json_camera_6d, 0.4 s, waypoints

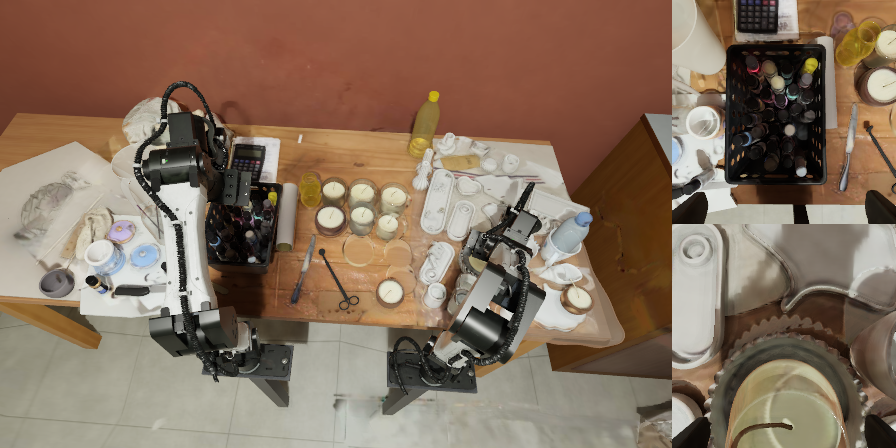R 411 71 1013, 22 4 98, 91 35 -22, 93. L -237 -68 808, 2 7 100, 100 6 -2, 94. Camera 968, 1 -52 -85
{"right": {"position": [0.411, 0.071, 1.013], "rotation": [0.345, -0.938, -0.042, 0.913, 0.345, -0.218], "gripper": 0.093}, "left": {"position": [-0.237, -0.068, 0.808], "rotation": [0.059, -0.996, 0.066, 0.998, 0.058, -0.021], "gripper": 0.094}}

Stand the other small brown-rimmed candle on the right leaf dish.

{"right": {"position": [0.391, 0.063, 0.952], "rotation": [0.352, -0.936, 0.015, 0.917, 0.341, -0.208], "gripper": 0.094}, "left": {"position": [-0.237, -0.068, 0.808], "rotation": [0.059, -0.996, 0.066, 0.998, 0.058, -0.021], "gripper": 0.094}}
